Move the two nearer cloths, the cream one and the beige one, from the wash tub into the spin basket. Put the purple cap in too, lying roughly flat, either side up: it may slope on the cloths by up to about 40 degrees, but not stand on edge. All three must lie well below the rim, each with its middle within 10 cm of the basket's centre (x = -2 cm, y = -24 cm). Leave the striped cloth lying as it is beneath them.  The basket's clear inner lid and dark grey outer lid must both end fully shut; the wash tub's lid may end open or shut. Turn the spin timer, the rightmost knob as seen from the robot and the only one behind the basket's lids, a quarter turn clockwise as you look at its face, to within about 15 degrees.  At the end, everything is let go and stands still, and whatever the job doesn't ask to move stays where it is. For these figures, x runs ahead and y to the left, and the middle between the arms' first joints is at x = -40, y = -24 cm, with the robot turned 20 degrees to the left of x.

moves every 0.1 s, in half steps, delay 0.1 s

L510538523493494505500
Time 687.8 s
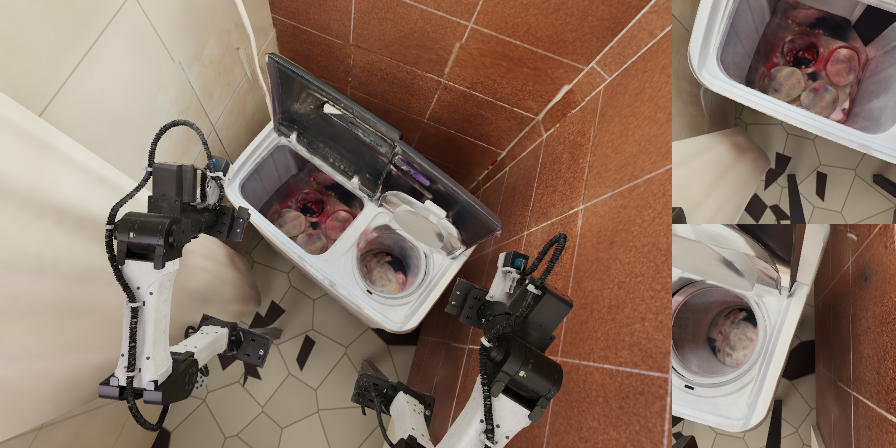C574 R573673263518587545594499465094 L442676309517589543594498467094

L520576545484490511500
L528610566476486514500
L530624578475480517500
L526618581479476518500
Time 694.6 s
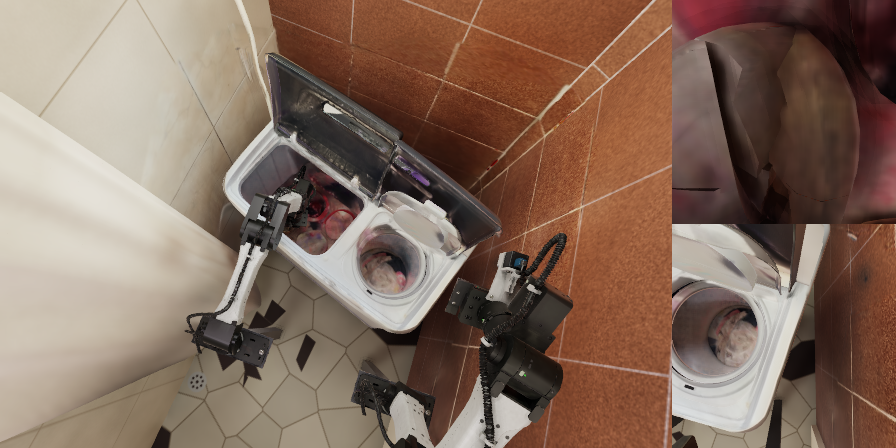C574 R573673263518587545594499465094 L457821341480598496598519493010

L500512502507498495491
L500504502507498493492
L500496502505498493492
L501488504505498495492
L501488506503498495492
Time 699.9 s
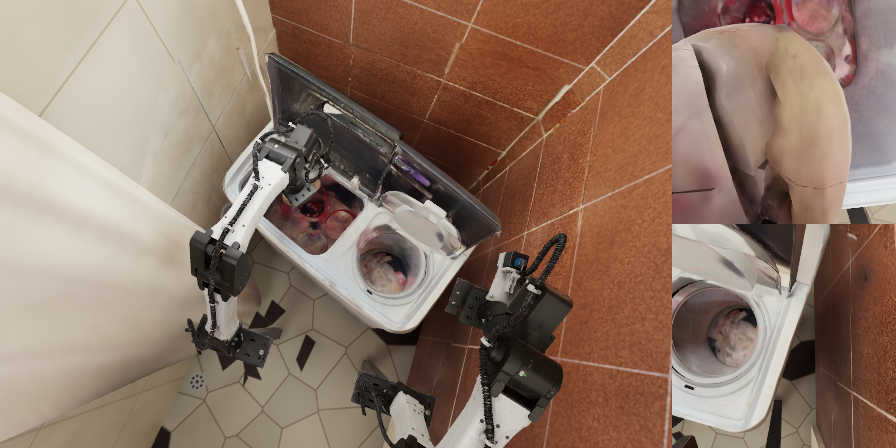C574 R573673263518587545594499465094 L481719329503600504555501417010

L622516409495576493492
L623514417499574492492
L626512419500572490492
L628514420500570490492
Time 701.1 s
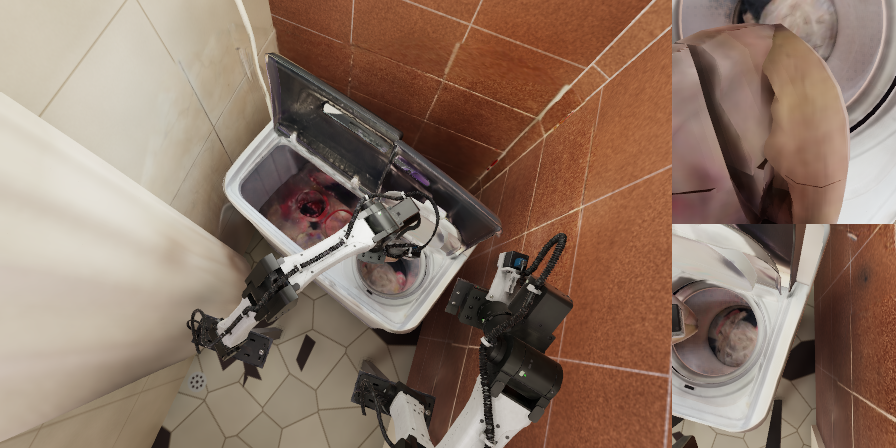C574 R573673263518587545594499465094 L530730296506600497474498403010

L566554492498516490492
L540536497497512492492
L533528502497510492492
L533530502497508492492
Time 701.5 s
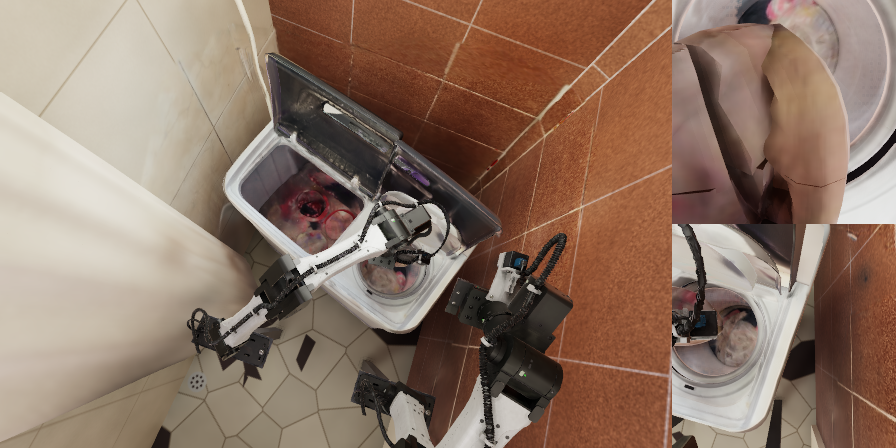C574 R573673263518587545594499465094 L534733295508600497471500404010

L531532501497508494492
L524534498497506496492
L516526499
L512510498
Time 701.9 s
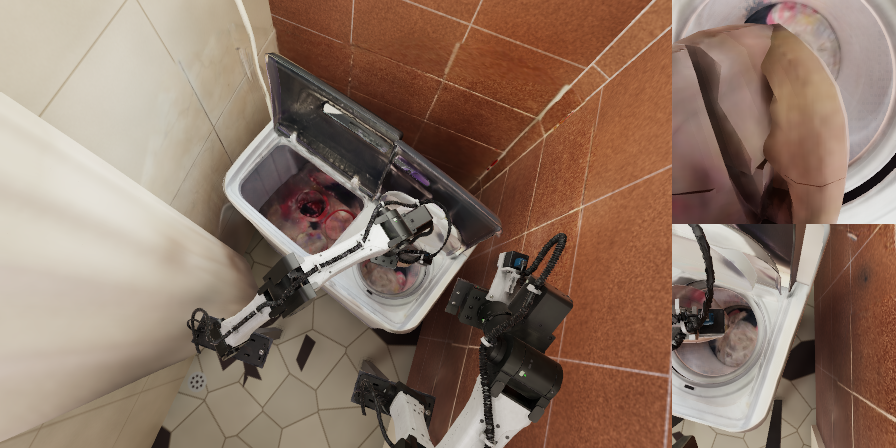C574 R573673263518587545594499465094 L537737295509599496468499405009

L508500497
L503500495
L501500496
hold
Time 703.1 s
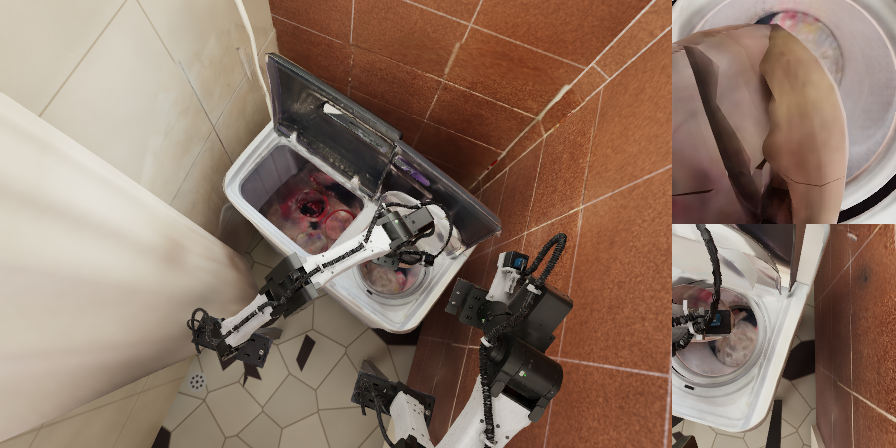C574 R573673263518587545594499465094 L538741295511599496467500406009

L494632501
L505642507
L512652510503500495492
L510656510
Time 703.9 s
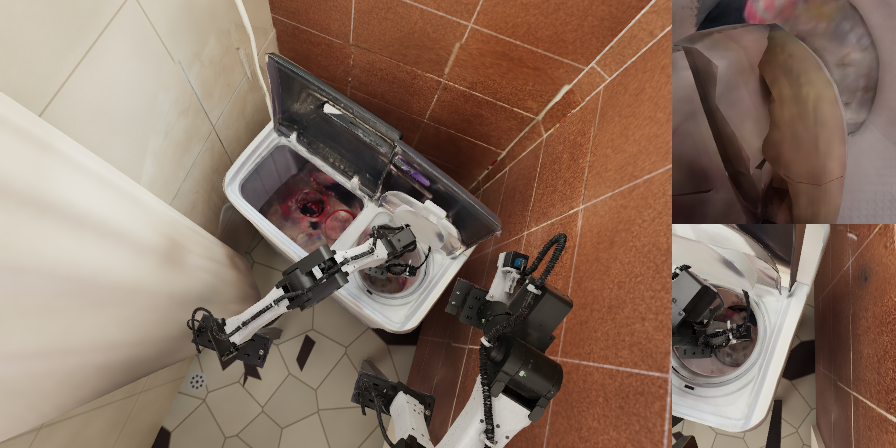C574 R573673263518587545594499465094 L537786294508599494467497406009

L503626506
L505600507
L514578512505500493492
L519540515505500491492
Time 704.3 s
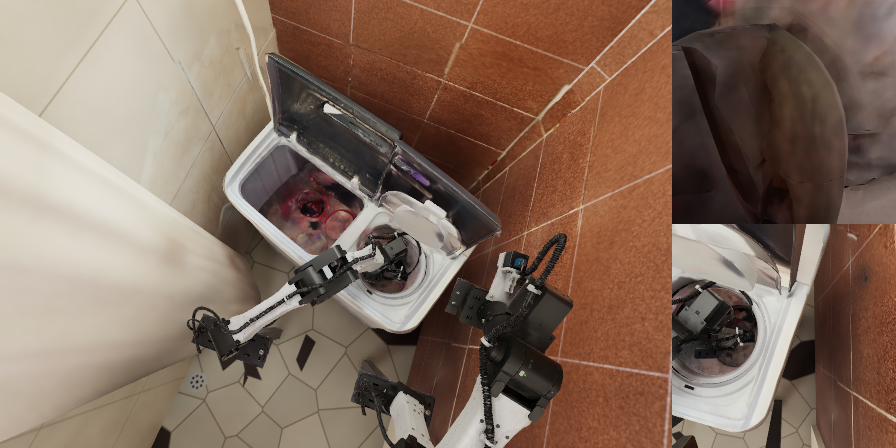C574 R573673263518587545594499465094 L534806293506600493467496406009

L519514515505500491492
L514500512503500493492
L510500510
L508500509501500496515
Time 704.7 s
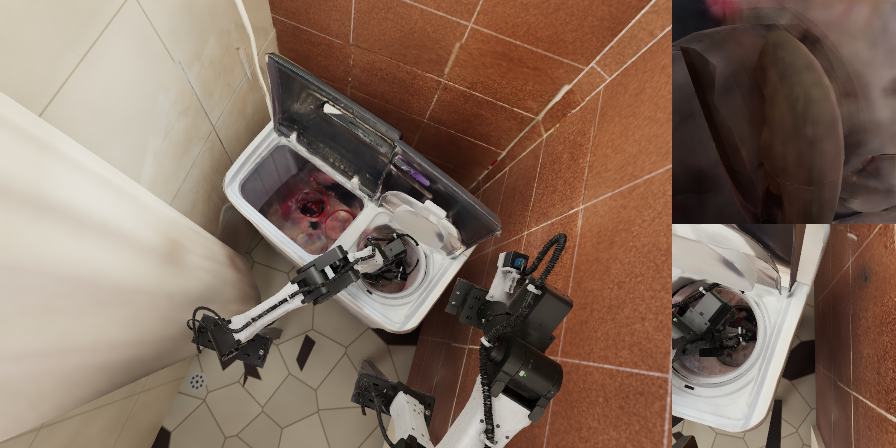C574 R573673263518587545594499465094 L536807294509599494467498406009

L507502507502500498515
L505502507502500498513
L496506503
L487510496
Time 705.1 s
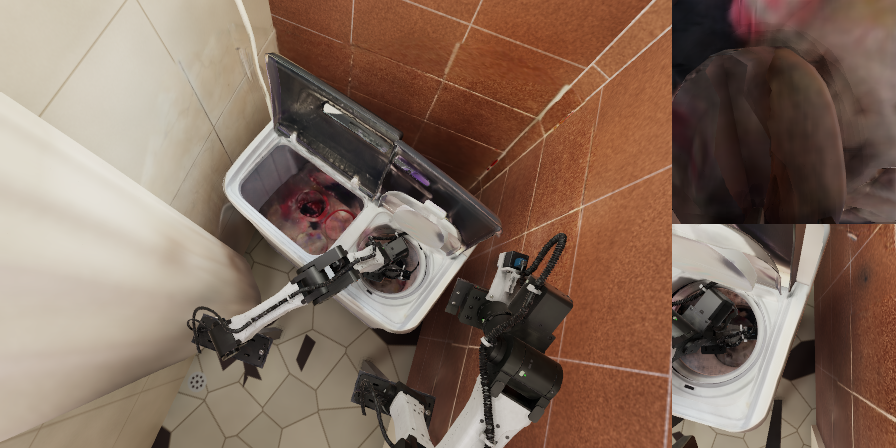C574 R573673263518587545594499465094 L539806295513599496467501406023

L485510495
L484510493
L484508493
L486508492
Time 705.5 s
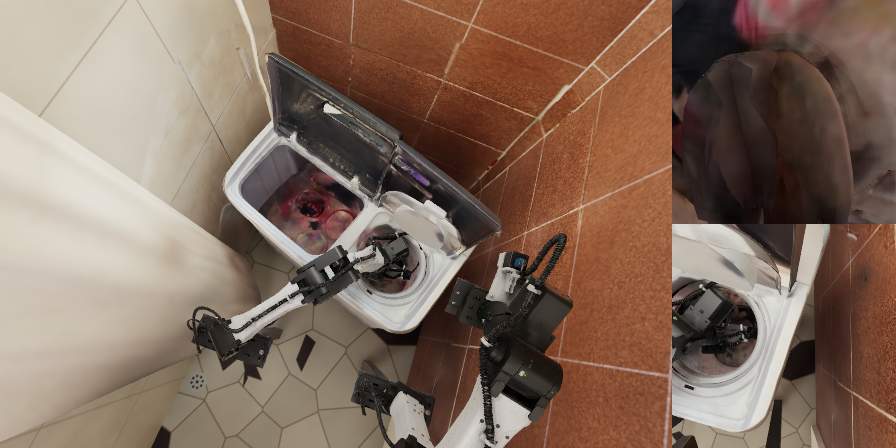C574 R573673263518587545594499465094 L539806295513599496467501406023

L485508495
L487508494
L487508494
L489506494
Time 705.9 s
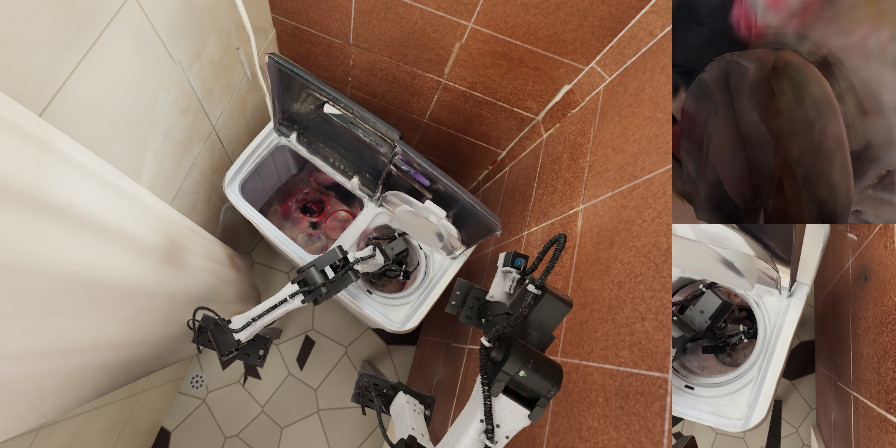C574 R573673263518587545594499465094 L539807295512599496467500406023

L491504495
L493502497
L496500499
L496500499
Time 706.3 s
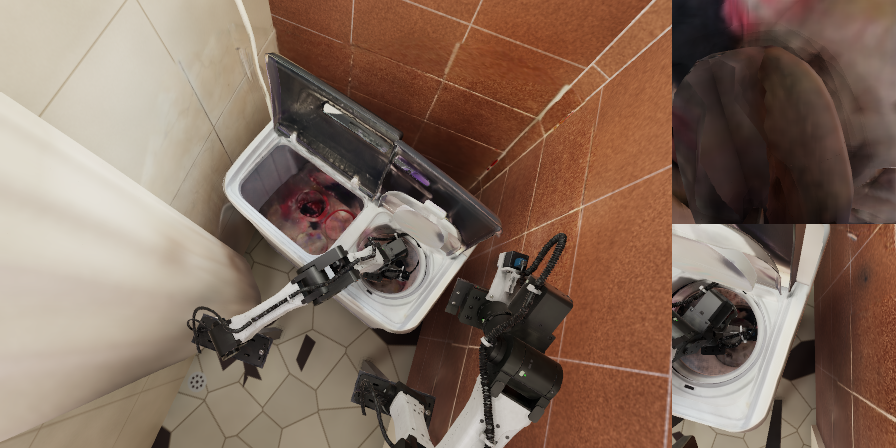C574 R573673263518587545594499465094 L538807295511599496467500406023

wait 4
L498494500500500502525
L498488500500500500525
L500450502500500500513
L505410505
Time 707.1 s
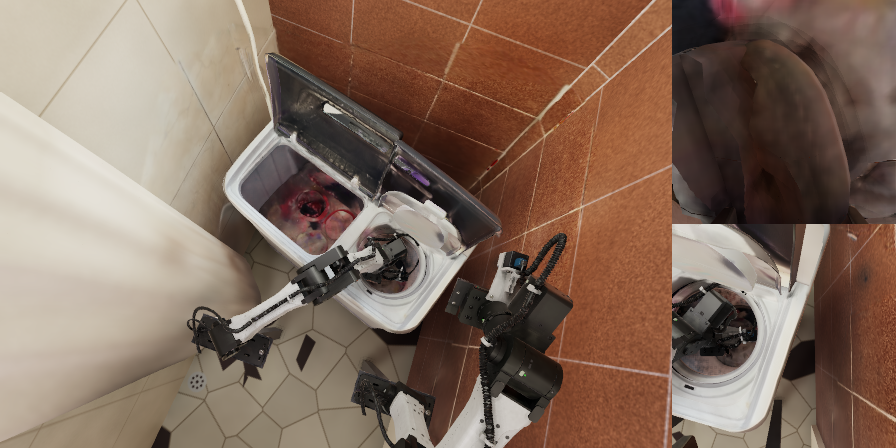C574 R573673263518587545594499465094 L536808294509599494467498406048

L511364506
L521326513505500493500
L531302517506500491500
L529296517506500491500
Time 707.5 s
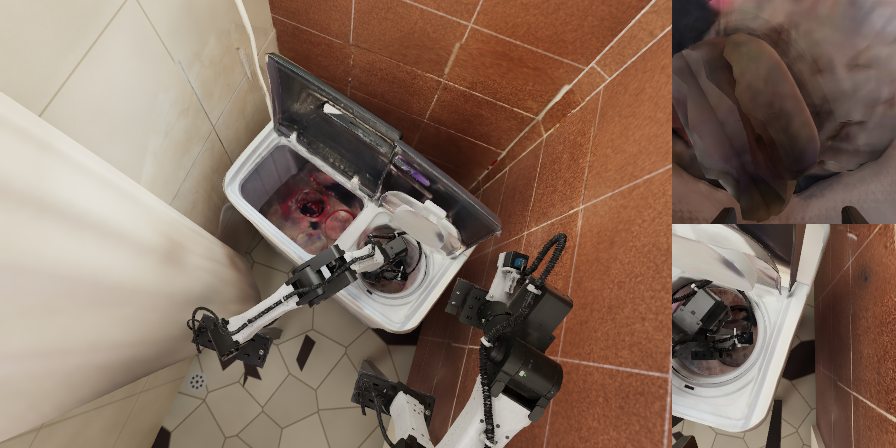C574 R573673263518587545594499465094 L535792293507600493467496406048

L523302514505500491500
L516306511505500493500
L519302513505498491500
L519294515506498491500
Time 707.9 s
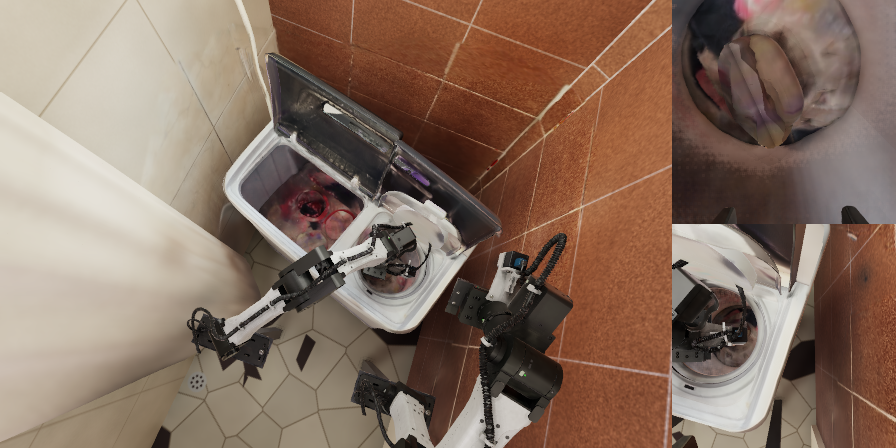C574 R573673263518587545594499465094 L535770293506600492467495406048

L492298522509488492500
L461308523510478498500
L417342537507462503506
L392370558505448505506
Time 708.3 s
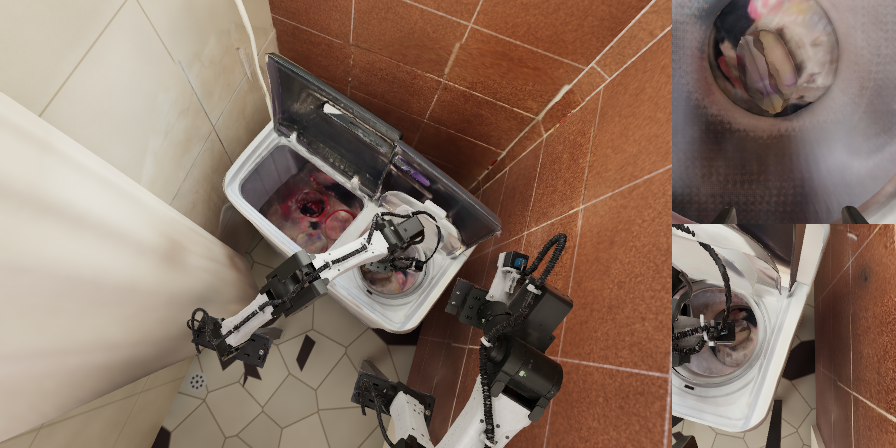C574 R573673263518587545594499465094 L531747294505600493471495404051

L375408575501438504512
L368438580496436503509
L372456580496436501515
L382460578495436497511
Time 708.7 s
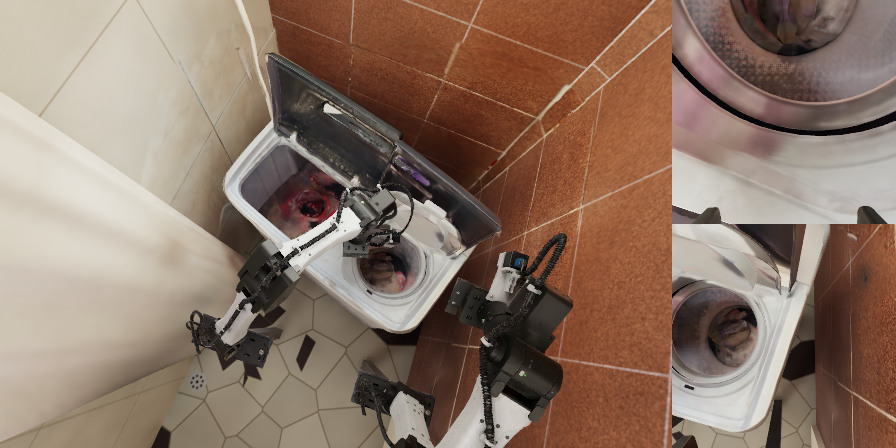C574 R573673263518587545594499465094 L509741306500600490503490401067

L390462576495438493516
L394464576496438491511
L401488570496442491514
L410512563496446491508
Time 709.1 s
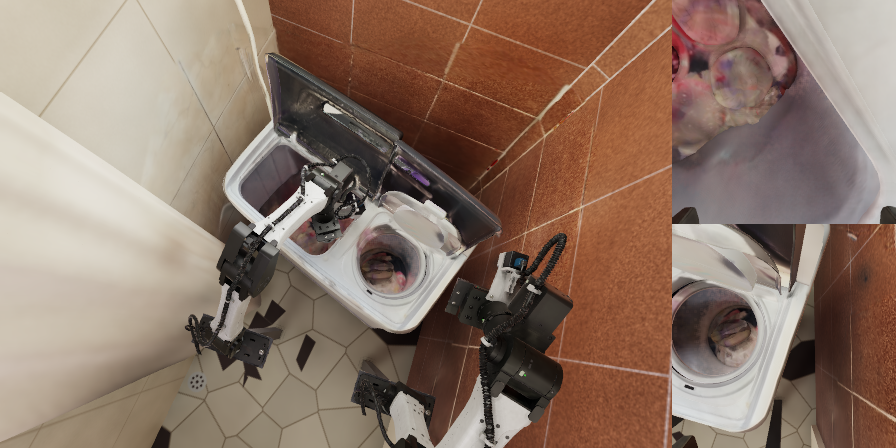C574 R573673263518587545594499465094 L488743319502599484534485407087

L438550550500458490508
L463584545504468489500
L493618538506480489500
L510636535508486488500
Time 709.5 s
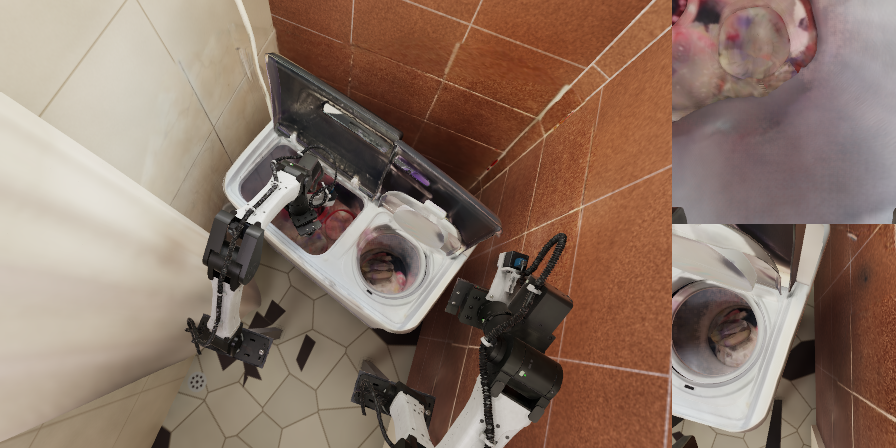C574 R573673263518587545594499465094 L475755322504598479550480416094

L522640533512490488500
L525636538516492487500
L526634542518494487500
L521638537516496489500
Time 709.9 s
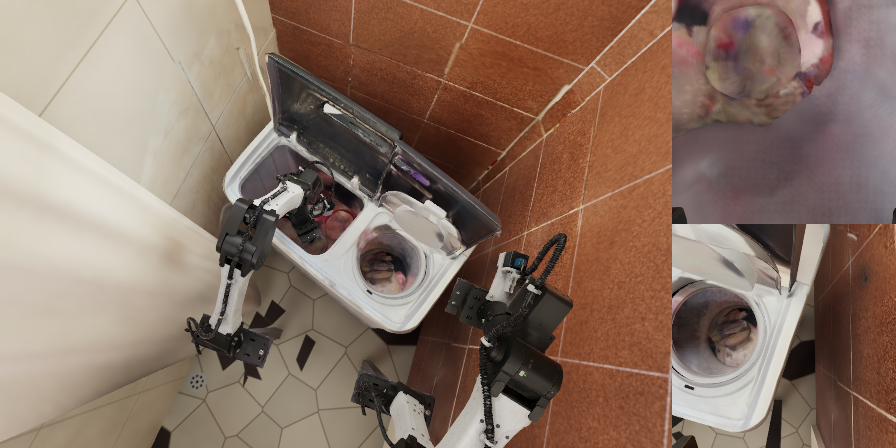C574 R573673263518587545594499465094 L475779321504597478551479417094

L523632537516496489500
L523624541518494489500
L524600542518494489500
L529580550518496489500
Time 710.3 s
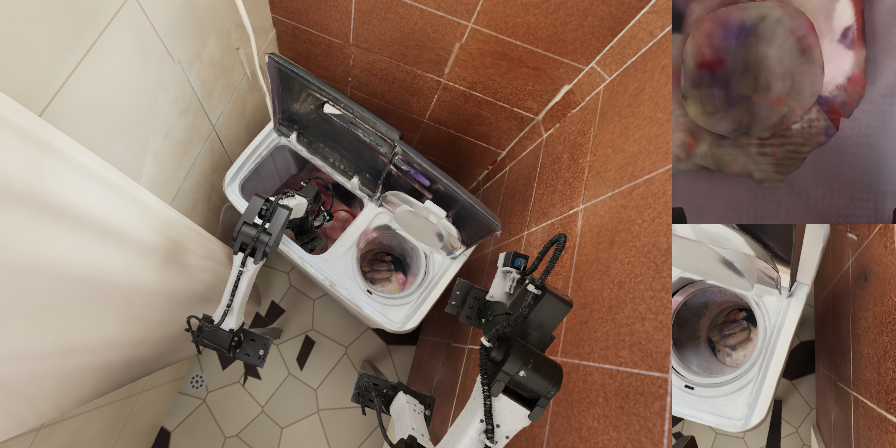C574 R573673263518587545594499465094 L474802319504597477552478417094

L527540550518496489500
L527512550516496489500
L527492548516498489500
L524488546515498491500
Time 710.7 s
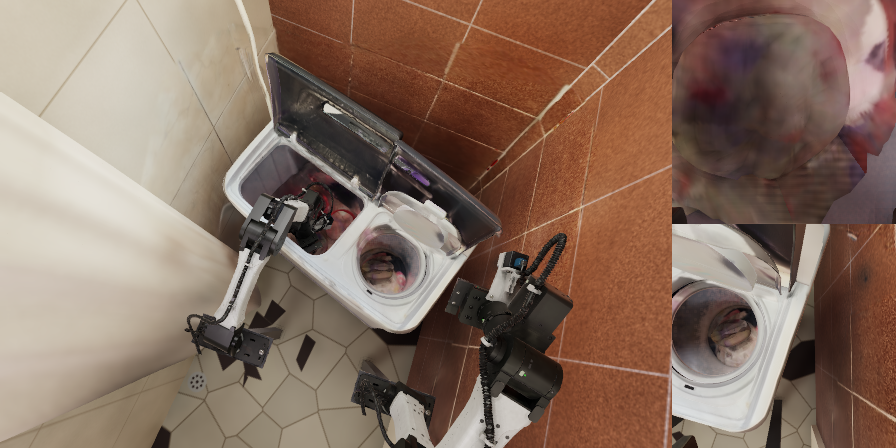C574 R573673263518587545594499465094 L475809320505598478552479417094

L524488544515496491500
L524488542513498492500
L521490537513498492500
L515490526509498494500
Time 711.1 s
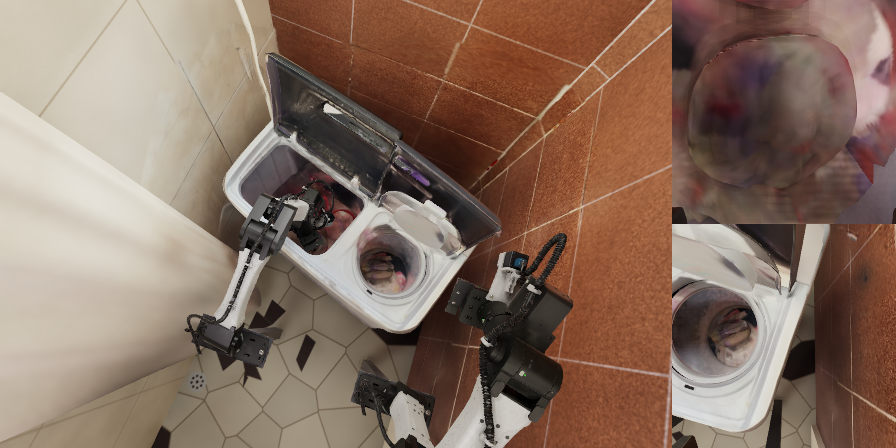C574 R573673263518587545594499465094 L477808324507598483552482416094

L508494513503498495500
L505494507
L503492506
L501494504
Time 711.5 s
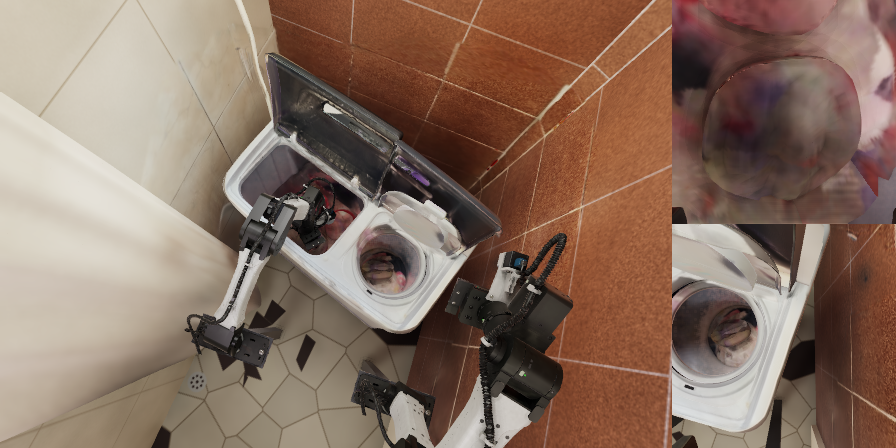C574 R573673263518587545594499465094 L478808325509598484551482416094

L500496500
L498494502
L498496502
L498496502
L498496500
L498496502
L500496502
L500496500
L500496500
hold
L495524495
L492550489500502500500
L490572488
L487592484500504502500
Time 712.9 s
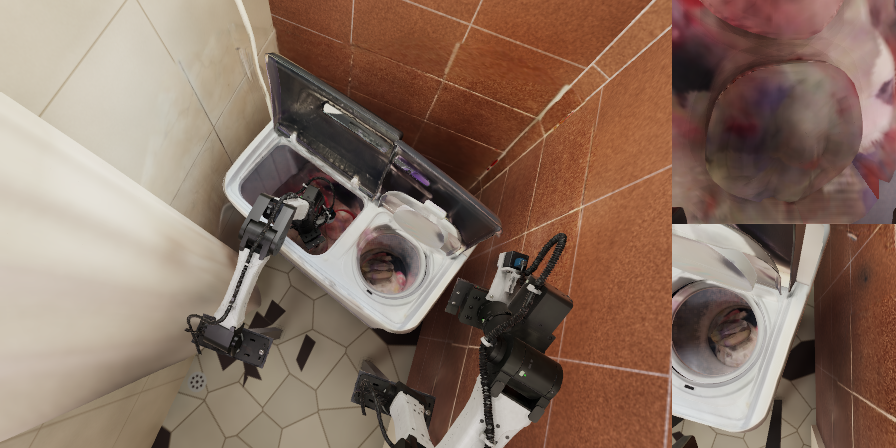C574 R573673263518587545594499465094 L478809326510598485552482416094

L486598478
L488588480
L492576487
L495570493
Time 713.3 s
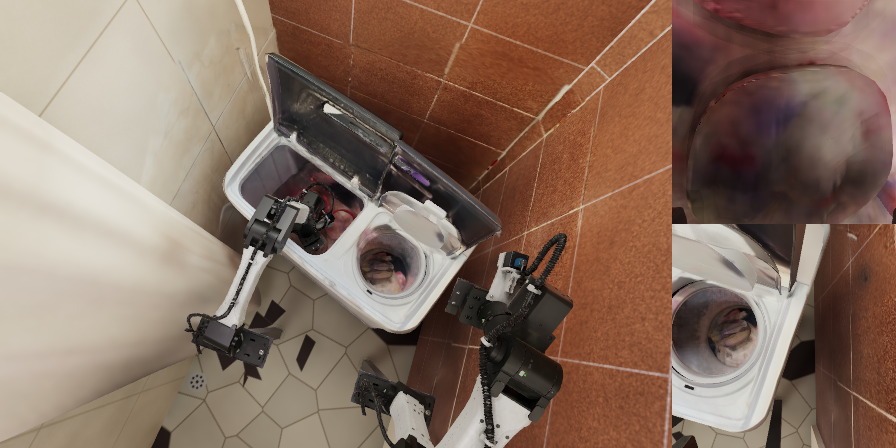C574 R573673263518587545594499465094 L477819325509598484552482417094

L492558489
L491548483
L489538482498504502460
L489536482498504502460
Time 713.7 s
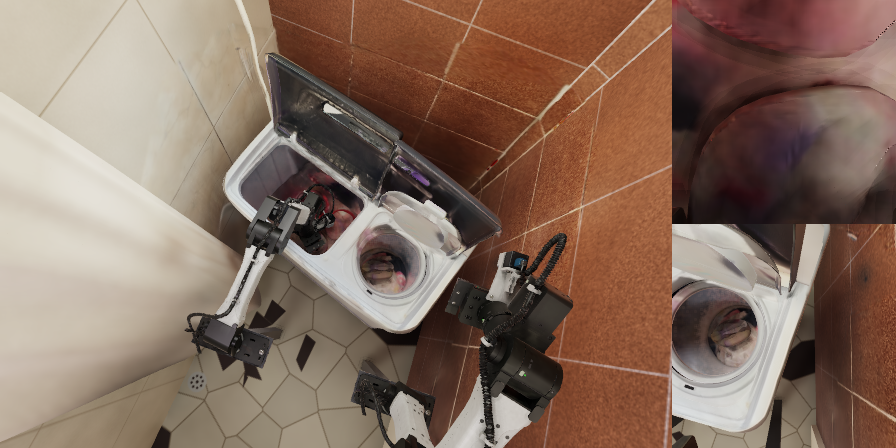C574 R573673263518587545594499465094 L477822326510598485552482417076

L489536482498504502460
L488538478496506503460
L486538476497506505460
L478550469497506507472
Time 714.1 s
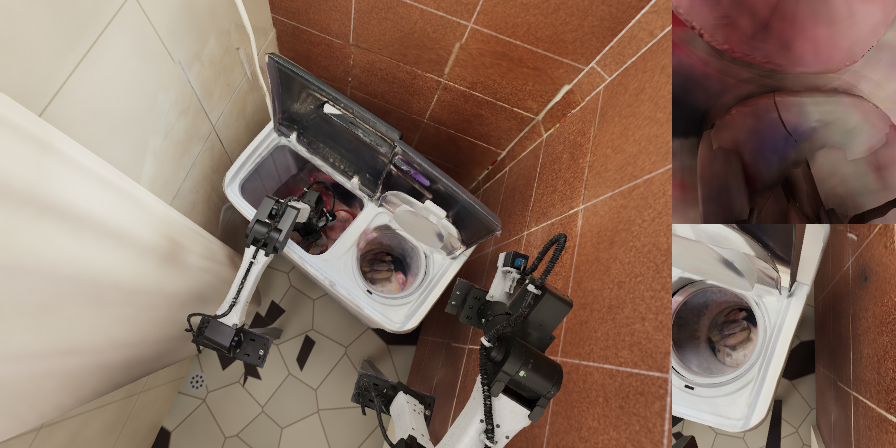C574 R573673263518587545594499465094 L479820327513598484552479417020

L477548474499506508481
L475548474499506508482
L475548474499506508483
L475548474500506510483
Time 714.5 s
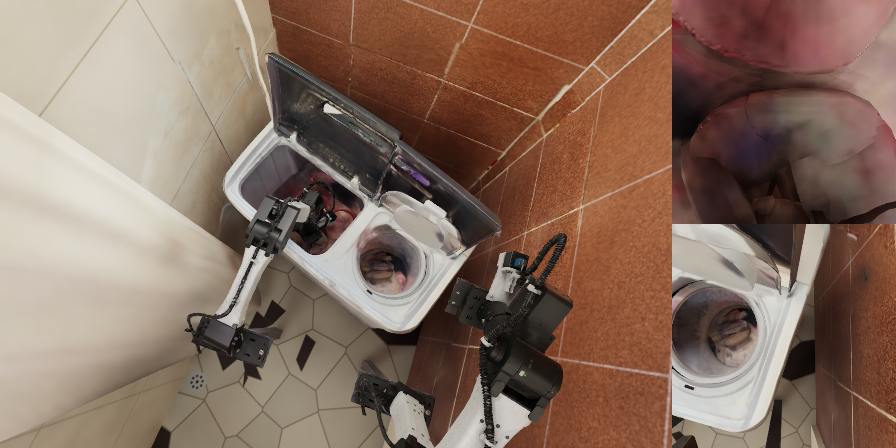C574 R573673263518587545594499465094 L479820327513598484552479417018

L475540474500506510490
L475532474500506510490
L475524474499506508490
L475516474499506508490
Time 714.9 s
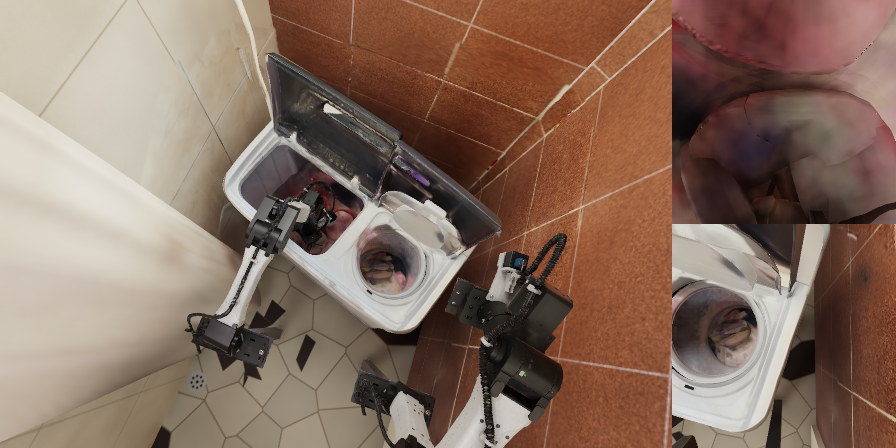C574 R573673263518587545594499465094 L479820327513598484552479417018

L475508476499506508490
L475500476500506510490
L475500476498506511490
L476502478498506511490
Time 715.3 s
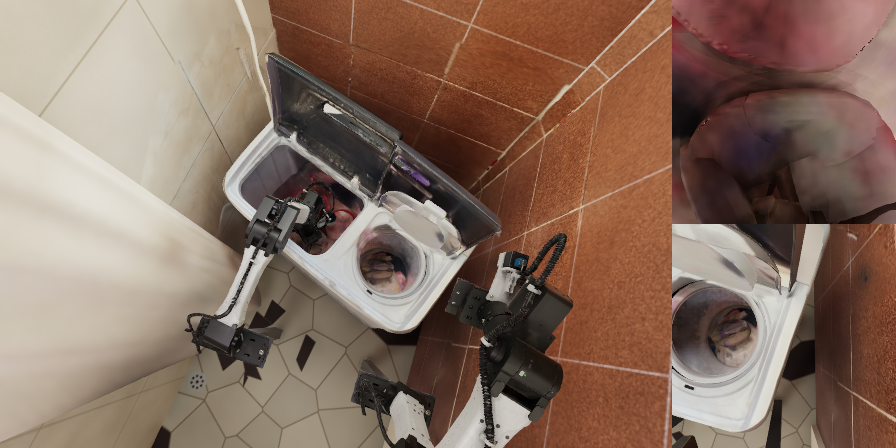C574 R573673263518587545594499465094 L479820326513598486552481417018

L480502479497506509490
L480504479497506509490
L480504479497506509490
L480502479497506509490
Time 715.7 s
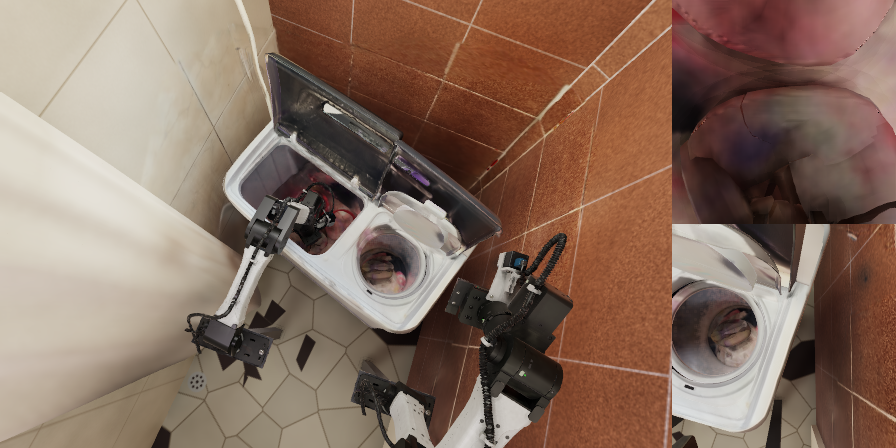C574 R573673263518587545594499465094 L478820326513598486552481416018

L482504481497504509490
L487504484497502507490
L492504487
L494504489
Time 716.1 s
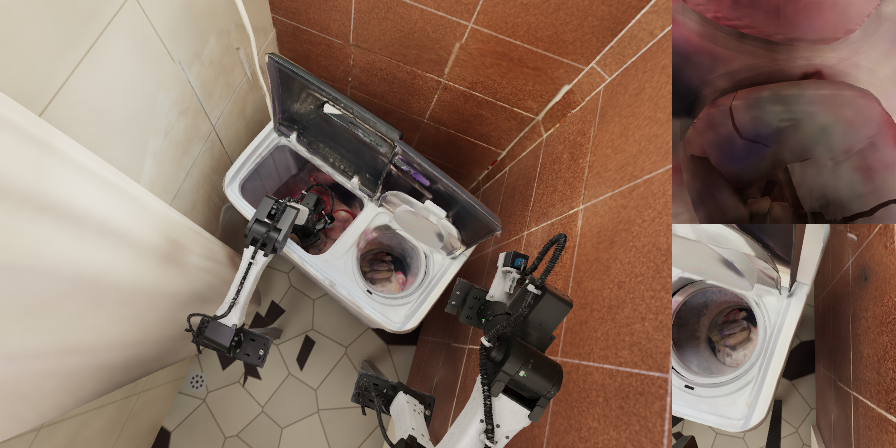C574 R573673263518587545594499465094 L477820325510598486551483416017

L496504491
L498504490
L498504490
L497504492
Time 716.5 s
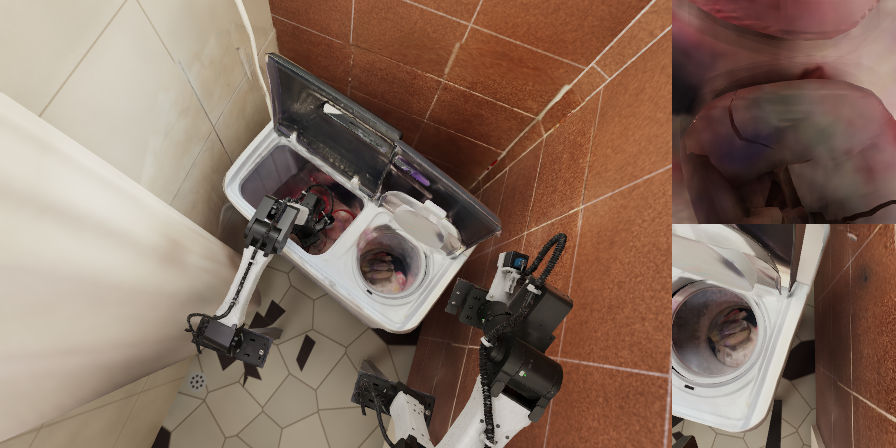C574 R573673263518587545594499465094 L477820325510598486551483416017

L497504492
L497502492
L499502492
L497502492
L497504492
L497502494
L497502494
L497502494
L497502494
L499502494
L499502494
L497474494
L497446494
L503410506
L517378525
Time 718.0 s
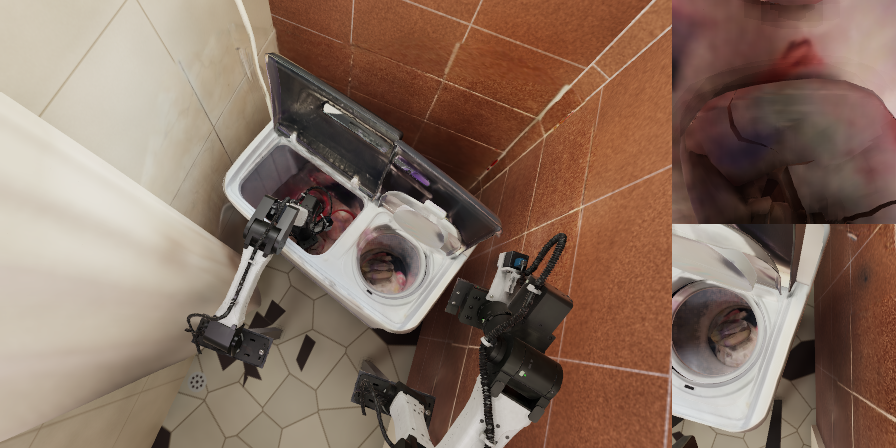C574 R573673263518587545594499465094 L474817321507598483551482416017

L523344537
L523324537
L522318535505500495490
L522318535507498495490
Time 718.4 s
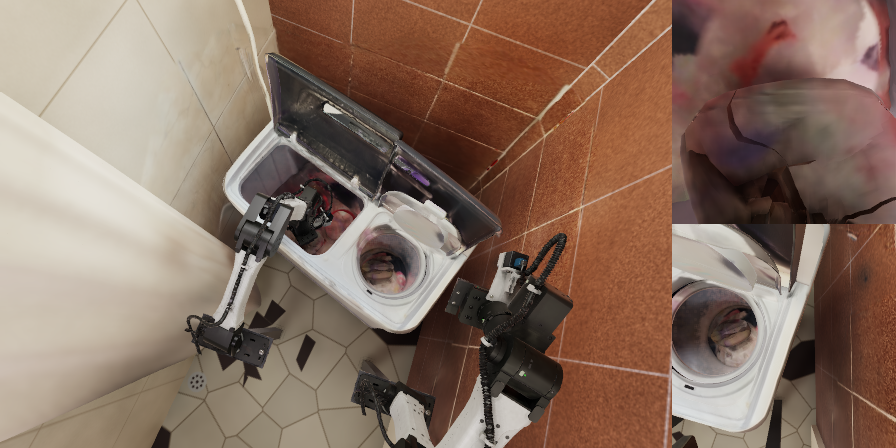C574 R573673263518587545594499465094 L475798322506598481551481416017

L522320533509500492490
L521318529509500492490
L523316526513506494490
L525314528517512493490
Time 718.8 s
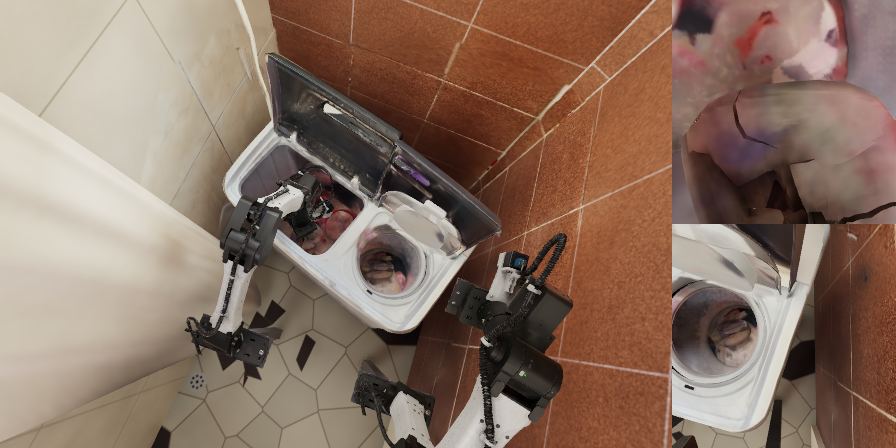C574 R573673263518587545594499465094 L474776322505598479551480417017

L530308531523520492490
L534304531527528493490
L539304528529532493490
L543304525531536492490
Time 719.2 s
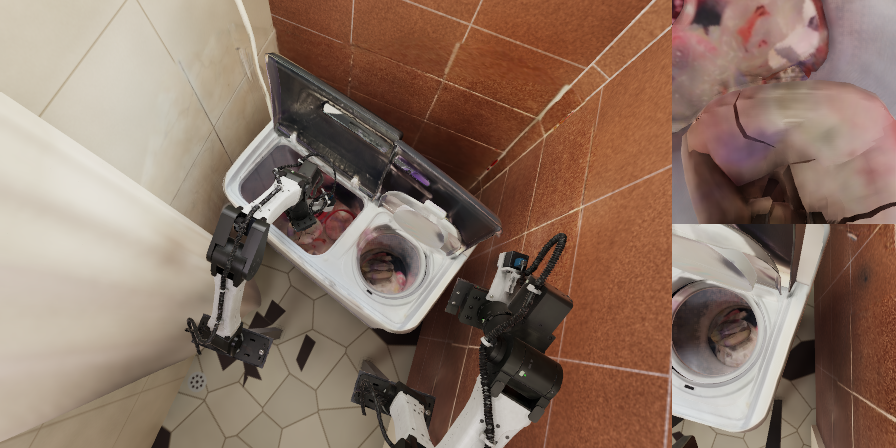C574 R573673263518587545594499465094 L476754322502599484543485411017

L559312510531542490490
L570320494530546488490
L597350473526552485490
L614376457523554482490
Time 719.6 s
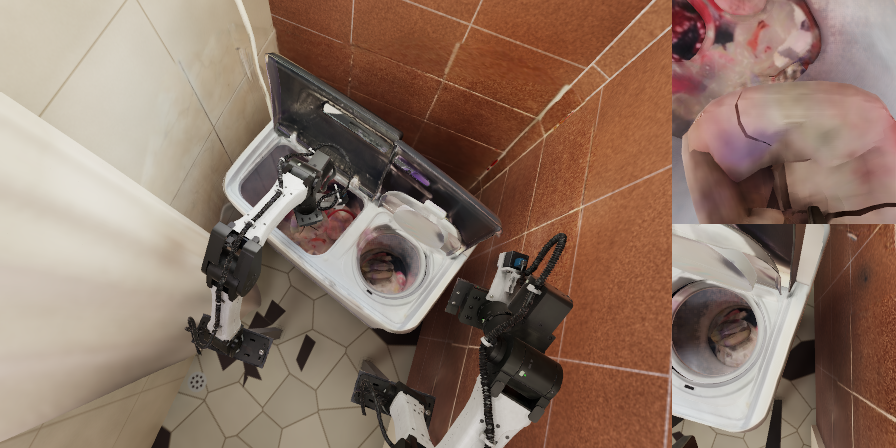C574 R573673263518587545594499465094 L484734320499600491523491403017

L629408449520554478490
L635428446518550476490
L640438451518546474490
L647446456515544471490
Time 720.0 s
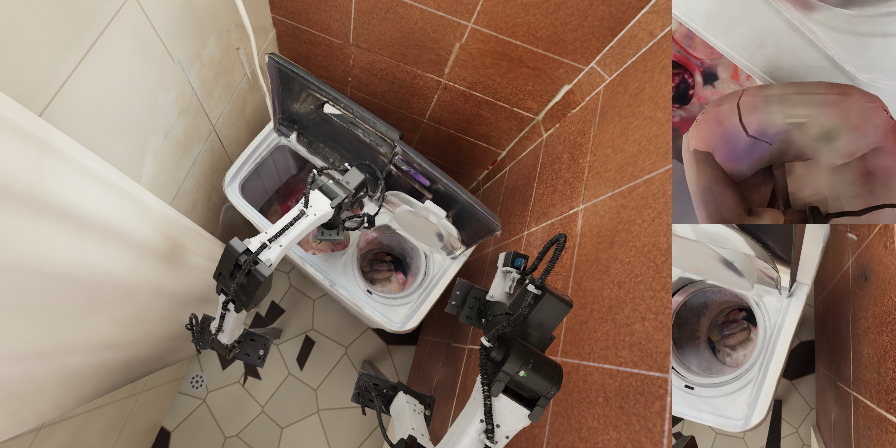C574 R573673263518587545594499465094 L501729307498600492495492400017

L646468462513538471490
L642496465508534474490
L635520470504526477490
L637528480503520473490
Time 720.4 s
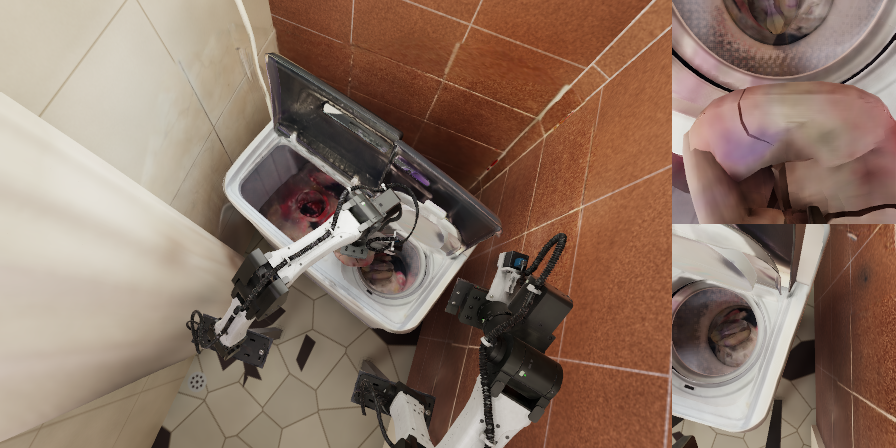C574 R573673263518587545594499465094 L517731298498600494475493403017

L638530488505516471490
L643530493506512466490
L621508505508506466490
L595486510508502466490
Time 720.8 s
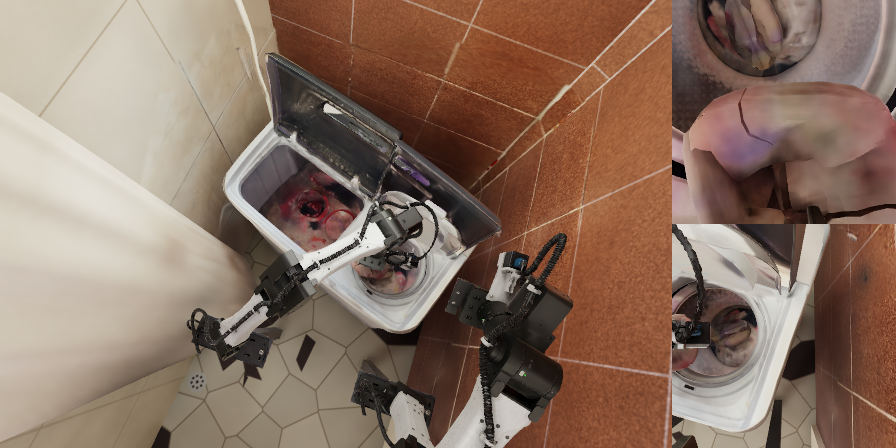C574 R573673263518587545594499465094 L529742293497600492467491406017

L574466515509498468490
L569458520509498468490
L567458521509498468490
L564458519509498468490
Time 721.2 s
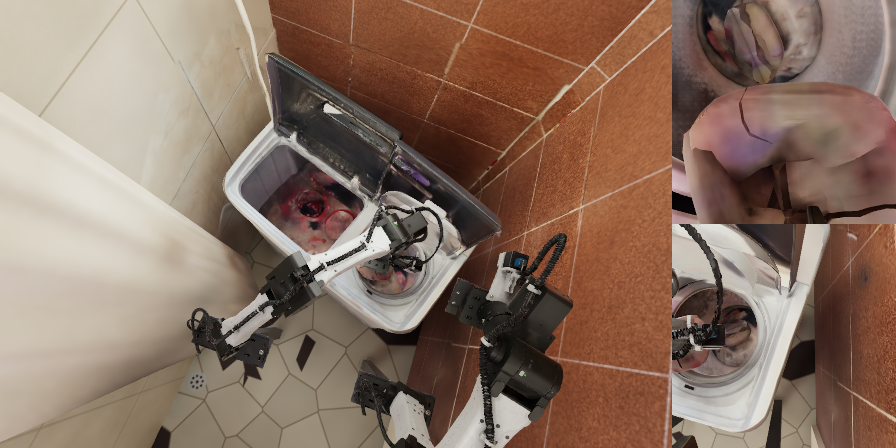C574 R573673263518587545594499465094 L531742293498600493466493406017

L558464516505498473490
L543472511504498479490
L528478507503498485490
L513492502501498494490
